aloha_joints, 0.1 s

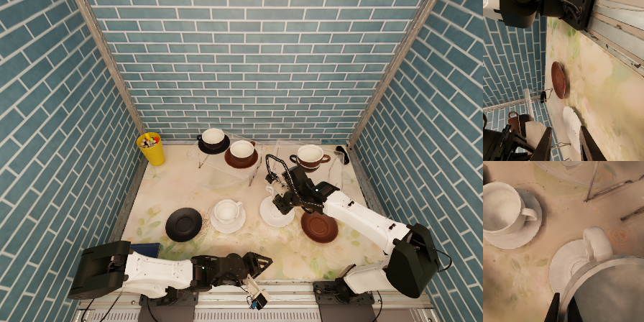R joints 36 82 61 -37 -6 -7, 287 -81 156, 38 40 -83, 69 -72 -2, 10. L joints -83 67 19 24 -10 85, 69 -32 123, 28 -87 -41, -12 39 -91, 27. Camera -132 57 892, 65 -1 -76, -1 -100 0
[-1.452, 1.176, 0.325, 0.416, -0.169, 1.489, 0.28, 0.621, 1.423, 1.071, -0.643, -0.098, -0.117, 0.11]

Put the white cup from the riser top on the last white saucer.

[-1.452, 1.176, 0.325, 0.416, -0.169, 1.489, 0.29, 0.643, 1.444, 0.949, -0.374, -0.072, -0.112, 0.00]
